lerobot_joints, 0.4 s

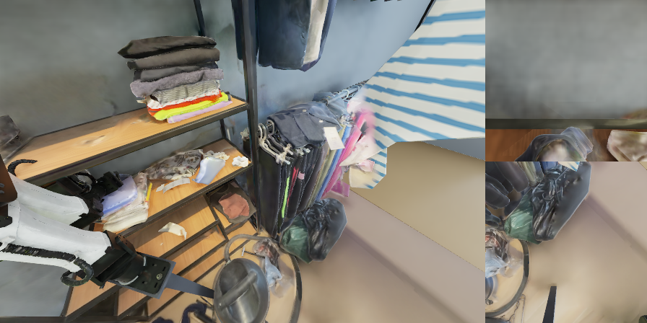R joints -13 76 98 -84 -6 -12, 271 -445 599, 47 0 -88, 1 -100 1, 94. L joints 61 82 13 55 21 -1, 223 676 411, 76 62 -22, 65 -76 11, 71. Camera -4 25 768, 71 23 -67, 21 -97 -11
{"right_j1.pos": -13.3, "right_j2.pos": 76.1, "right_j3.pos": 97.5, "right_j4.pos": -83.7, "right_j5.pos": -6.1, "right_j6.pos": -12.1, "right_grip.pos": 100, "left_j1.pos": 61.1, "left_j2.pos": 81.9, "left_j3.pos": 13.0, "left_j4.pos": 54.9, "left_j5.pos": 21.5, "left_j6.pos": -1.3, "left_grip.pos": 76}

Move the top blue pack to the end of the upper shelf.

{"right_j1.pos": -13.3, "right_j2.pos": 76.1, "right_j3.pos": 97.5, "right_j4.pos": -83.7, "right_j5.pos": -6.1, "right_j6.pos": -12.1, "right_grip.pos": 100, "left_j1.pos": 63.8, "left_j2.pos": 85.2, "left_j3.pos": 18.4, "left_j4.pos": 49.3, "left_j5.pos": 28.6, "left_j6.pos": 1.6, "left_grip.pos": 77}
